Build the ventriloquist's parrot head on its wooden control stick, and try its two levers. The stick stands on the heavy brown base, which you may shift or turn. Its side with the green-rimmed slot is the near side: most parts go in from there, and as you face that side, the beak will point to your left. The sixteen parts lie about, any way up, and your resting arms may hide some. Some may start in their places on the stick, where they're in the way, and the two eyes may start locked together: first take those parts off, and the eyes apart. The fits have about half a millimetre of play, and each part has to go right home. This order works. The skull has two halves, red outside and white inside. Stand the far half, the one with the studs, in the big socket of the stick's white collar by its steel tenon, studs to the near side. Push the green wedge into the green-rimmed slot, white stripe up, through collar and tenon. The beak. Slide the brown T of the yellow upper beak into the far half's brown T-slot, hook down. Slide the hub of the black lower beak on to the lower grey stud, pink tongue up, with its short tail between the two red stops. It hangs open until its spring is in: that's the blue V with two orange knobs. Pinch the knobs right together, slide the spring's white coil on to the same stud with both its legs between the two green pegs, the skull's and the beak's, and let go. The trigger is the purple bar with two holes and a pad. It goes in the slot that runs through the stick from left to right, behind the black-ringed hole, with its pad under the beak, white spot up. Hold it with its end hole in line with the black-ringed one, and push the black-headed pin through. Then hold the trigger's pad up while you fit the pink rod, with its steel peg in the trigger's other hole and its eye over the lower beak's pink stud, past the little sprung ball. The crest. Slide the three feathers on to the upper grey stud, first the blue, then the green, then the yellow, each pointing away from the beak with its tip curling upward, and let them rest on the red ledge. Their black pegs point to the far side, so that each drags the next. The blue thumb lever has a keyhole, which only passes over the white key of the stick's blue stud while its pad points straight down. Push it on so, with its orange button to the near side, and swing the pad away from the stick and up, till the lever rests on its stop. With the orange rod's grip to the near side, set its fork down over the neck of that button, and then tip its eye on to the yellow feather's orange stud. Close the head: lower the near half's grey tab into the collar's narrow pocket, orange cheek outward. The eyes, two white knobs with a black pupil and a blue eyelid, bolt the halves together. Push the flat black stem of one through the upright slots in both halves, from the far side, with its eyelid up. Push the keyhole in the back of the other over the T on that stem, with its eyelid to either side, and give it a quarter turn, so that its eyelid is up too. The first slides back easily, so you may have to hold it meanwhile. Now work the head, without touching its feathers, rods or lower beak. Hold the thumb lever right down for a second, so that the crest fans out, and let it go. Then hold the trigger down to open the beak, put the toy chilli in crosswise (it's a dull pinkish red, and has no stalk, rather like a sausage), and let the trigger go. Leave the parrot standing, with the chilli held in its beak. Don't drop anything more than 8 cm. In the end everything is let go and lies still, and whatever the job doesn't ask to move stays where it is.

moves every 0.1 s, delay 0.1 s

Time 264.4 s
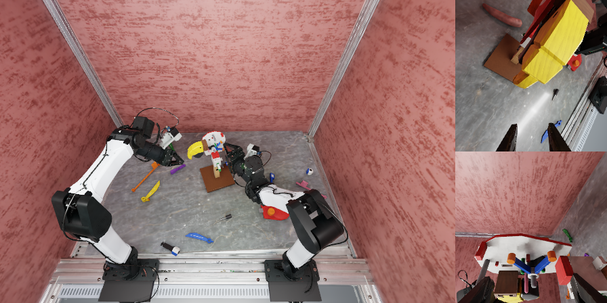C551 R497663387442504582510599502074 L450664370565574517566457438029

R500503501 L472530517506502512500
R500503501 L472531520507503512500
R500503501 L468535522507502513500
R500503501 L475527518505502510500
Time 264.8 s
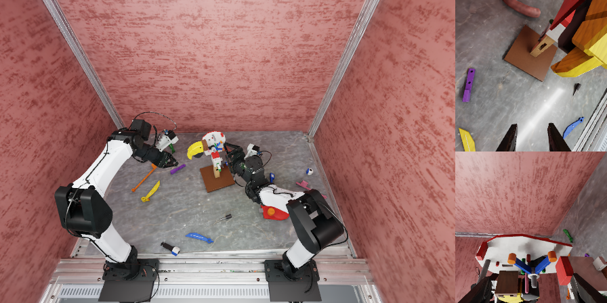C551 R497663387442504582510599503074 L442672375557580520569467435029

R500503501 L476528518505502511500
R499503500 L475529519506503511500
R499503500 L470535523507502512500
L468540524506502513500
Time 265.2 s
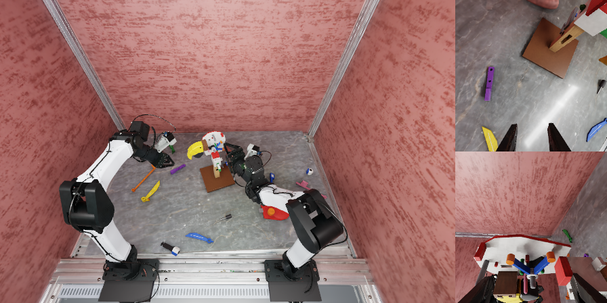C551 R497663387443504582510599502074 L436679380550584523570477432029

L468540525506502513500
L470538525507502513500
L471540522505503512500
L473540518503503511500
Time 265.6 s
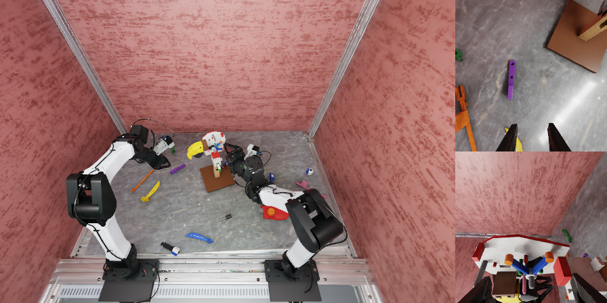C551 R497664387443504582510599502074 L427691387541587527571488430029

L475539515501503510500
L482528509500502508500
L485524506500502506500
L486521504500502505500
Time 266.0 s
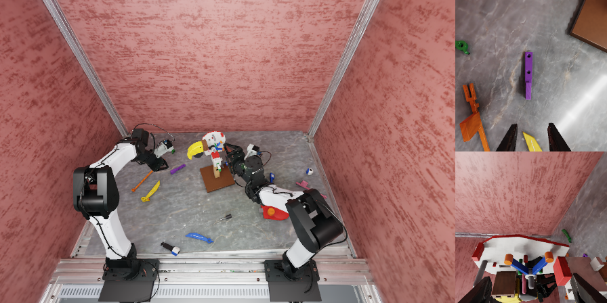C551 R497664387443504582510599502074 L422700391535590527569495428029

L486522504499501505500
L486523502498501505500
L489521501498500504500
L490518500498500504500
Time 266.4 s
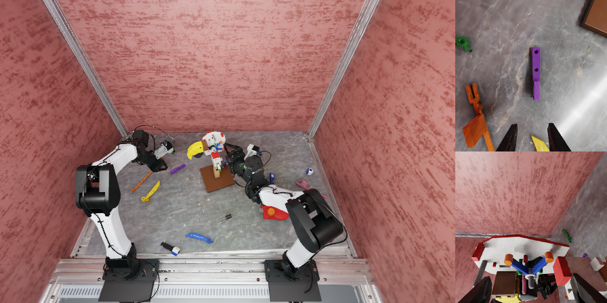C551 R497664387443504582510599502074 L420704393533591527568497427029

L490517500498500503500
L490517500498500503500
L489518500498500503500
L491515499498500503500
